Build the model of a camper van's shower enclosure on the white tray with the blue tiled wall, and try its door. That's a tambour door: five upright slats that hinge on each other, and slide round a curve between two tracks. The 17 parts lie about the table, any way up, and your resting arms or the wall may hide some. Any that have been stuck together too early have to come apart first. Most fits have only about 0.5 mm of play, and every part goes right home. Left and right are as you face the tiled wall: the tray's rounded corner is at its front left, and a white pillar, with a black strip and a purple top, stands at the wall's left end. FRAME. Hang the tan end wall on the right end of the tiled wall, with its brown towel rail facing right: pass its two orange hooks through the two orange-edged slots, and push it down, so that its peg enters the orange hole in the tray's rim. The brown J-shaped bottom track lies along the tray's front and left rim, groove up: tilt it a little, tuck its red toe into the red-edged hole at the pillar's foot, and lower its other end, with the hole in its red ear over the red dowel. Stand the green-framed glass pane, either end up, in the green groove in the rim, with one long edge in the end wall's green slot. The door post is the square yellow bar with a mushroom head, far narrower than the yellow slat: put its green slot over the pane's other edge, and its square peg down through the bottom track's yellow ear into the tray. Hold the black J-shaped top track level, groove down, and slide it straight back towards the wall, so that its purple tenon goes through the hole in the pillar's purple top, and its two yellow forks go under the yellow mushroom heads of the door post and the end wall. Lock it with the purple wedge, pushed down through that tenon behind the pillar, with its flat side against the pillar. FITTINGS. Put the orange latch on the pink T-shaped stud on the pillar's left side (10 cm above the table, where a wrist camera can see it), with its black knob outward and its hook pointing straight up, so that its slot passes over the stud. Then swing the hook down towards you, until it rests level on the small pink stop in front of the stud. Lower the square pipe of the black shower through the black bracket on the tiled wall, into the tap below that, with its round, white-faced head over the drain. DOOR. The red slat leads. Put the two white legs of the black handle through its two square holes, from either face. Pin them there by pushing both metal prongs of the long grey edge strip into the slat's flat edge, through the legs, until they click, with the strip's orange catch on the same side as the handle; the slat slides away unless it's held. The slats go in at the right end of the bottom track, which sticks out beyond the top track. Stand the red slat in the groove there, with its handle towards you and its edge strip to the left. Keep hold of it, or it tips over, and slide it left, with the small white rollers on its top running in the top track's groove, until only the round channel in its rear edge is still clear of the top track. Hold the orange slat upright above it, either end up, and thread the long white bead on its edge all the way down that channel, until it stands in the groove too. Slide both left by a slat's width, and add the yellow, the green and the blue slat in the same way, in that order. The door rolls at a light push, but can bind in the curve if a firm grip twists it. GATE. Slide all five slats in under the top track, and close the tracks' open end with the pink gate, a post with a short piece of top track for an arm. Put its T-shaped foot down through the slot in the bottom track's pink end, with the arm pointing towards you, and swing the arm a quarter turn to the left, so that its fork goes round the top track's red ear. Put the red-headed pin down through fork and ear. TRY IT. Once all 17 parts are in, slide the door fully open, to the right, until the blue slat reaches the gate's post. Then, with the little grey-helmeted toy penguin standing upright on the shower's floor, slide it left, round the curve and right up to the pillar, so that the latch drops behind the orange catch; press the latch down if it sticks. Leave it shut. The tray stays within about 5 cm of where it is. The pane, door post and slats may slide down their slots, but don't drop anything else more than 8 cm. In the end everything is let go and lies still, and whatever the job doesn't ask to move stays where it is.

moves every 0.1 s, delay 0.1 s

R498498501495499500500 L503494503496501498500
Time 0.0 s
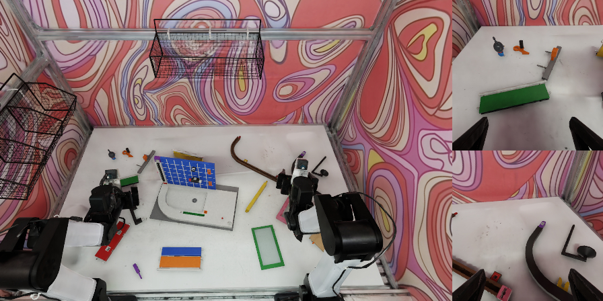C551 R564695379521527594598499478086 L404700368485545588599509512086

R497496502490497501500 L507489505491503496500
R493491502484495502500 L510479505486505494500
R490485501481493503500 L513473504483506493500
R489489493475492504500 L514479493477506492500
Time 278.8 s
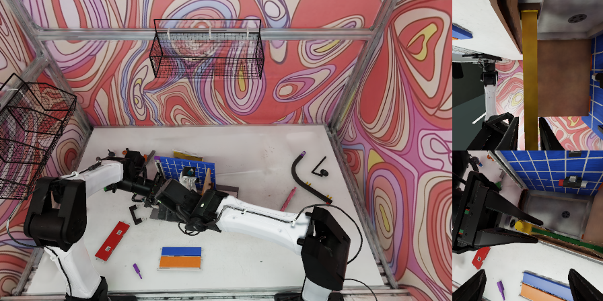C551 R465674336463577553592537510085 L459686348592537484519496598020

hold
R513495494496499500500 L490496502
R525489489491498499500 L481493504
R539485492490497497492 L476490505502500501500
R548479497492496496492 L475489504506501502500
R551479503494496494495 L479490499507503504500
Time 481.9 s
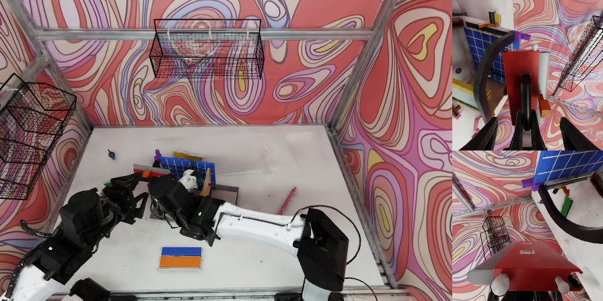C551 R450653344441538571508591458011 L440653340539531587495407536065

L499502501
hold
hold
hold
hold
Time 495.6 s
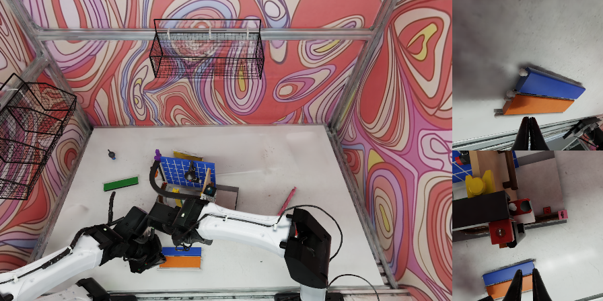C551 R483685323509590543590512457007 L449709307542591501580463547000

R493517476485517523500 L503493500
R484522478484511524493 L503493500
R478524481484505523493 L503493500
R476519485486500520500 L503495500
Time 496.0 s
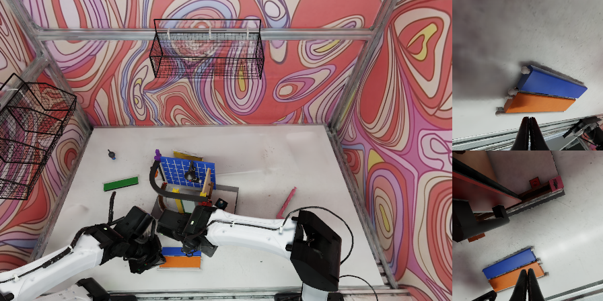C551 R483693318500595532583517447000 L449708307543590500580462547000

R476515492489498518500 L501498499
R478512496492496515500
R482512497493495513500
R484511497494494510500
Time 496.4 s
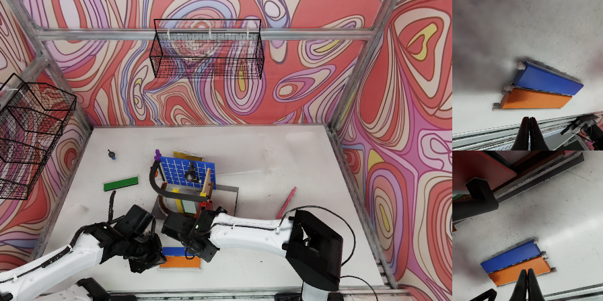C551 R479699316489597523581523446000 L450707307544590499579462548000

R487510497495494509500
R489510497496494507500
R491511497496495506500
R492510498496495505500
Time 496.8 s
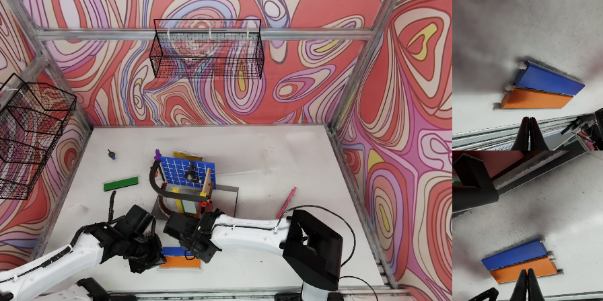C551 R477702316484596521581525448000 L450707306544590499579462548000

R492510499496495505500
R494509499496495505500
R495506498496496504500
R496504498497497504500
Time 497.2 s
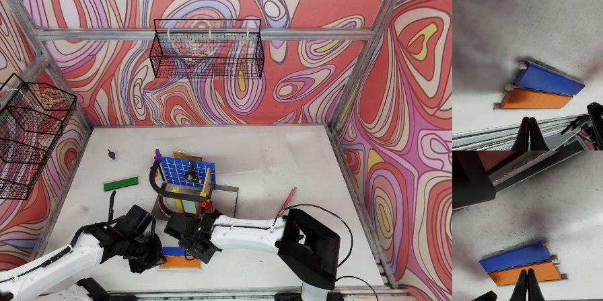C551 R476704316481596519582526449000 L450707307544590499579462548000

R496502498497497503500
R497502498497497503500
R498502498497497502500
R498502498497497502500
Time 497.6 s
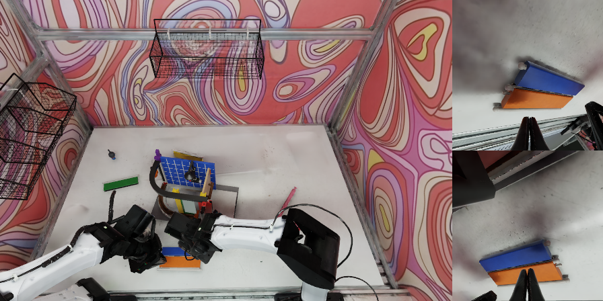C551 R475704316480596518582527449000 L450707307544590499579462548000

R499502499498498502500
R499501498
hold
hold
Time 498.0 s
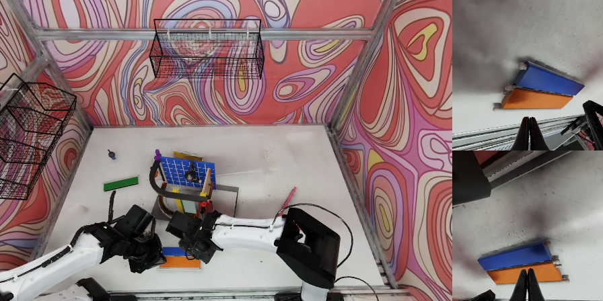C551 R475705315479596516582527450000 L450707307544590499579462548000

hold
hold
hold
R500504500500504500500 L501505501
R499510499500509500500 L501510502501500500500
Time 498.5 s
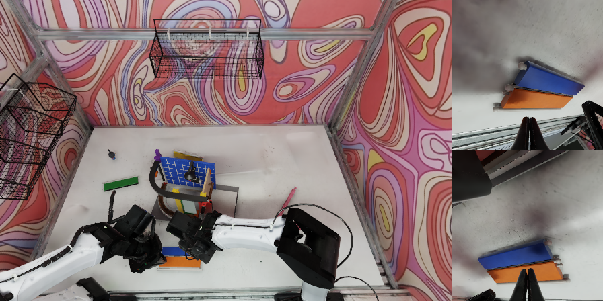C551 R475705315478596516582527449000 L450708307544590499579462548000

R499514499501512500500 L501514502
R500517500501515500500 L499518501501499500500
R500515500501511500500 L498517499
R499512501502508500500 L498515499
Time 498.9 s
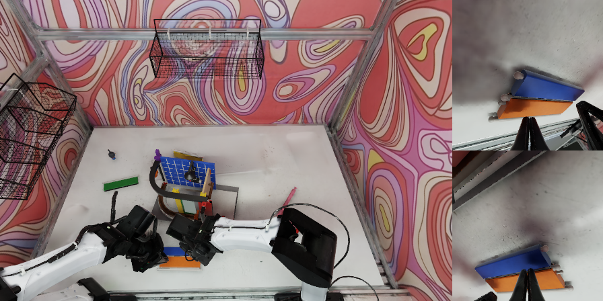C551 R475709315480596517577527442000 L450711308544590500579461548000

R498510502502505500500 L498512499
R499510501502504500500 L497512498
R500508500502502499500 L497511497
R501507499 L496509496
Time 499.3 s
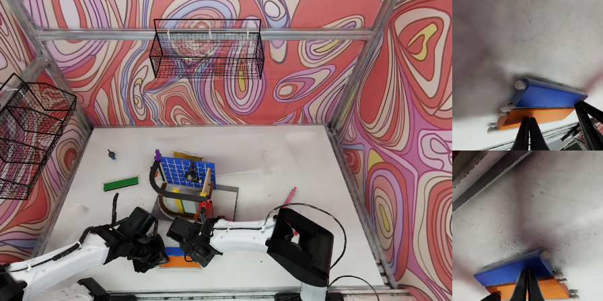C551 R475711316479596519574529440000 L451713309545589501578460548000

R506507499501502498500 L497507496
R509507500501502498500 L496507495
R512508500500502497500 L496507495
R515507500500502497500 L495507494
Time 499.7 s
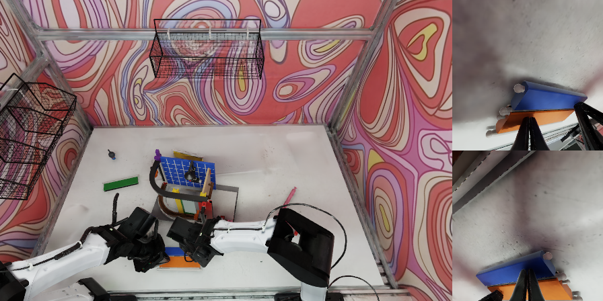C551 R474711316477595520574530440000 L451713309545589502578460548000

R517507498500502496500 L496506495
R519508497499502495500 L496506495
R521507498499502495500 L496506495
R524507498499502494500 L495506494
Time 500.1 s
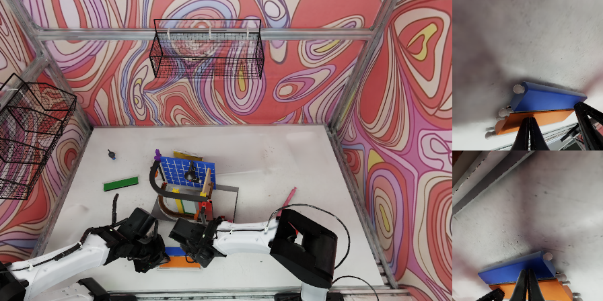C551 R475711316474594521573533440000 L451713309546589502578459547000

R528507498499502494500 L495505494
R529507497499501493500 L495506494
R526507497499501493500 L495506494498500502500
R525507497498501493500 L495505494498500502500
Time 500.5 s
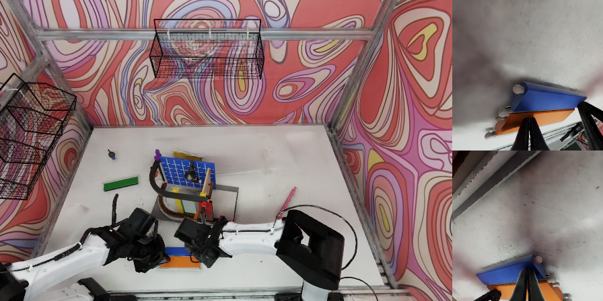C551 R478711316474594522572534439000 L451713309546589502578458547000

R524507497498501493500 L495505494498500502500
R525507497498501493500 L495506494498500503500
R525507496498500493500 L495506494497500503500
R525507495498500494500 L495505494497500503500
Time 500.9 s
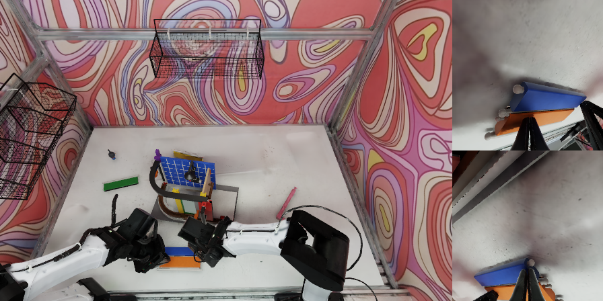C551 R482711317475594522572533439000 L451713309547588503577458547000

R525507495498500494500 L495505494497500503500
R521505496498500494500 L495505494497500503500
R511499498 L495505494497500503500
R507498499 L495506494497500503500
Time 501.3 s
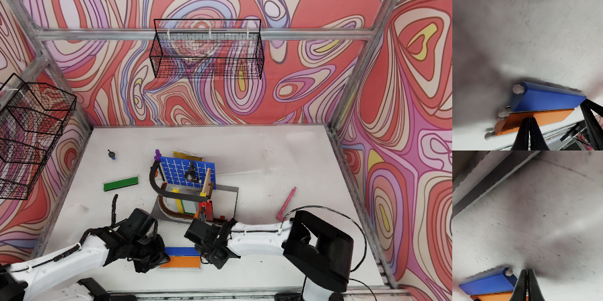C551 R486713316480596520574529439000 L451713309547588503577458547000

R506497499 L495505494497501503500
R506497499 L495505494497501503500
R506497499 L495505494497500503500
R504497499 L495505494497500503500
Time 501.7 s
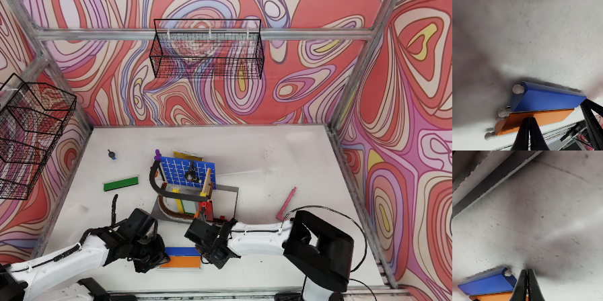C551 R487713315481596520574527439000 L451713309547588503577458547000

R502498500 L495505494497500503500
L495505494497500503500
L495505494497500503500
L495505494497500503500
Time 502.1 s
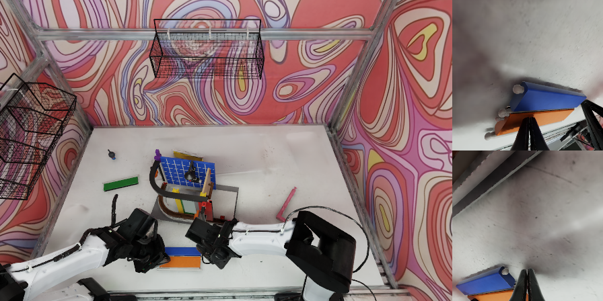C551 R488713315481596519574527439000 L451713309547588503577458547000

L495505494497500503500
L495505494497500503500
L495505494497500503500
R507493500 L495498494497501503500
R513486500 L496490493497501503500
R521480500501498499514 L495483494499503503500
R525478499501495498507 L495476498502506503500
R528483498500488495507 L498473504508512501500
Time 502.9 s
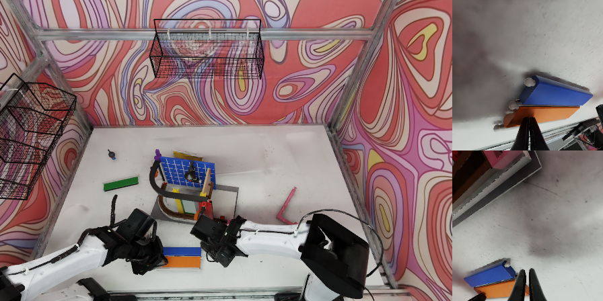C551 R492706316479595521574530440009 L449712306543590500579462548000

R530487497500481492500 L500474508512518500500
R528490496500476491508 L499479508514522501500
R525492495500473490506 L499481508515525501500
R523492494500472491509 L499482509516526501500
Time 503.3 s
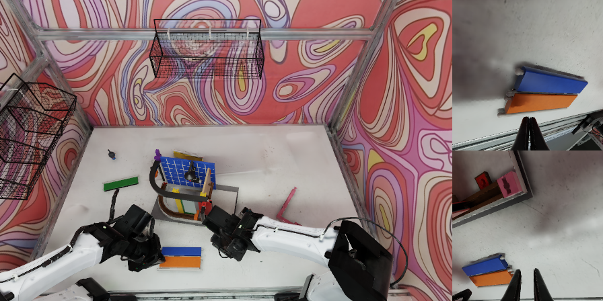C551 R501701317482596520586525456016 L448707308542591500587460528000

R521493495501471492506 L499483510516526500500
R519491496501471493508 L499485510516527500500
R518491496501471494506 L499485510517527500500
R518491496501471494508 L500486510517528500500
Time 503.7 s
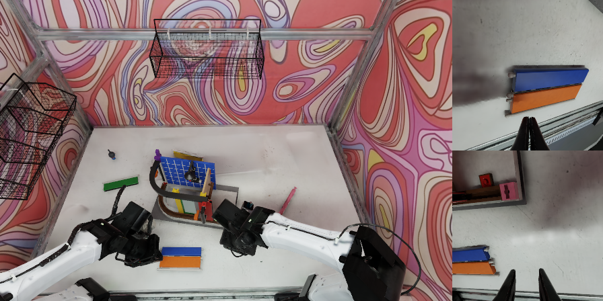C551 R508698317484597518596519480026 L447706309540592500591460503000

R517490496501470494506 L500486511517528501500
R516490496501470495508 L500487512517528501500
R515489497501470495506 L500487512516528501500
R514488498502470496509 L499489511516528501500
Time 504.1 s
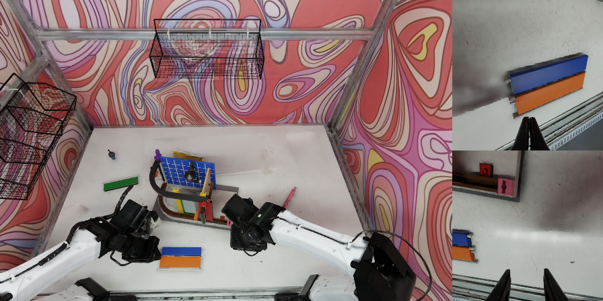C551 R514696317486598515599513506036 L445705310539592501590463476000

R514487498502470497506 L499488511516528501500
R513485499503470498508 L500489511516528501500
R513485499503471498506 L500488512515528501500
R512485499503470498509 L500489512515528501500
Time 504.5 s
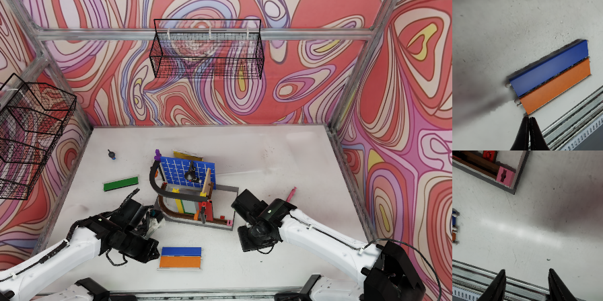C551 R520693317486598514595509529045 L444705311537593501583468454000

R512485498502470498506 L499489512515528501500
R512485498503470498506 L499489511515528501500
R513485498503470498500 L499489511515528501500
R513485498503470499500 L499490512514529501500
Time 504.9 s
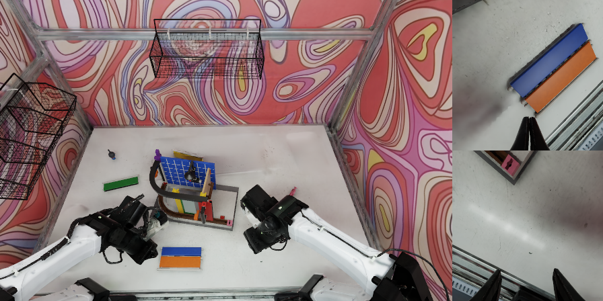C551 R526690316486598514583503556054 L443705312535594502567476430000

R513485498503471499500 L499491512514529501500
R512485498503470499500 L499492511514529501500
R512485497503470499500 L499493510514529501500
R511485497504470498500 L499494510513529501500
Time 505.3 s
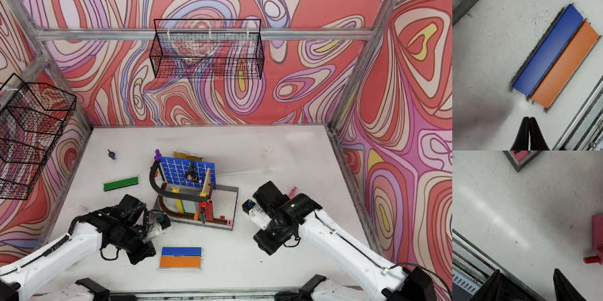C551 R532687316486598515566498575054 L442706312533594502548485413000

R511485496504470498500 L499496510512529501500
R512485497504470498500 L499497510512529501500
R513485497504471498500 L499498510512529501500
R507488498503478499500 L500501510512529501500
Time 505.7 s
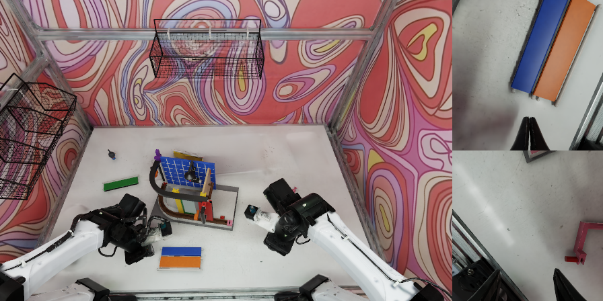C551 R538683315485598516545492589054 L440708313530595500524492403000

R501492498501485500500 L500504510511529501500
R497494499500491501500 L502507509510524500500
R496495501499496501500 L504508508508519499500
R495495502 L505507506506514499500
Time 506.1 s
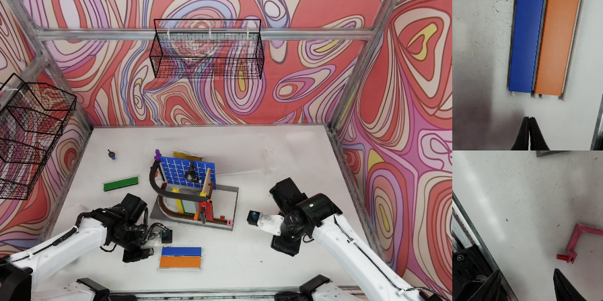C551 R539683314485598515536491593054 L440711313528596499505497400000

R495495502 L506503507505510498500
R495497501 L507502507505507498500
R496499500 L507502506504505498500
R497499499 L508504505503504498500
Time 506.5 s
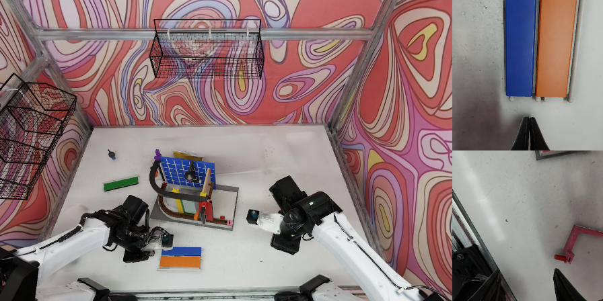C551 R538682315485598515536491593054 L440713314528596500500500400000

R498499499 L508504504503503498500
L508502504503503498500
L507498505503502498500
L506497505502502498500
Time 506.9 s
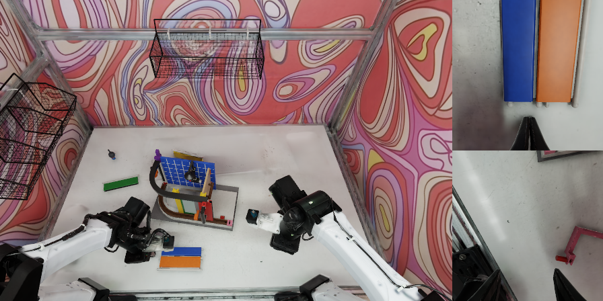C551 R537681315484598514535492593054 L440715314528596500499500400000

L506497505502502498500
L506497505502502498500
L506497505502502498500
L506497505502502498500
L505497504502502498500
L504497503
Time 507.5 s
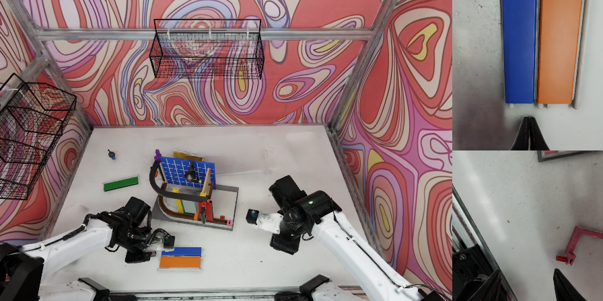C551 R537681315484598514535492593054 L441715314528596500498501400000

L504497503
L503498501
L502497500
L502498500
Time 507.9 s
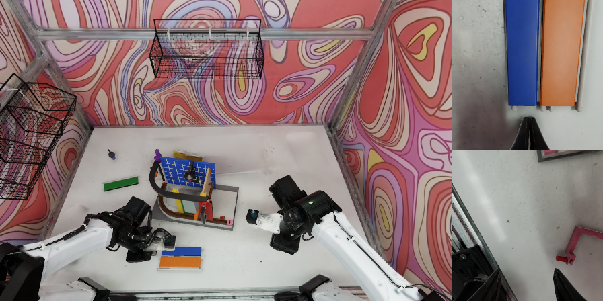C551 R537681315484598514535492593054 L441715315529596501497502400000

L502498500
L501498500
L501498500
L501498500
